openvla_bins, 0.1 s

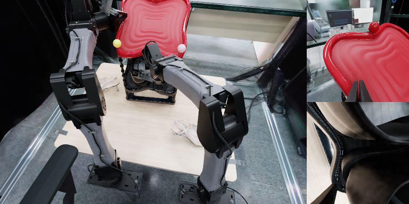R 34 -99 744, 8 1 100, 20 -98 -1, 64. L -118 -351 652, 66 -50 56, 74 56 -38, 4. Camera 700, 0 -61 -79

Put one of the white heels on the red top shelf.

128 127 125 137 130 128 180 128 128 128 128 128 128 13
